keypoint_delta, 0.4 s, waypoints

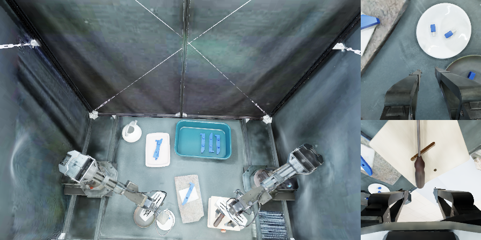R 217 1084 10, -24 93 -27, 74 0 -67, 46. L -85 1187 73, 32 94 -10, -62 12 -78, 18. Camera 1258, 2 89 45, 100 -2 0

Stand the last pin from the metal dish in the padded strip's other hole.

R500500500497500503503500497 L495516431407508571415514551
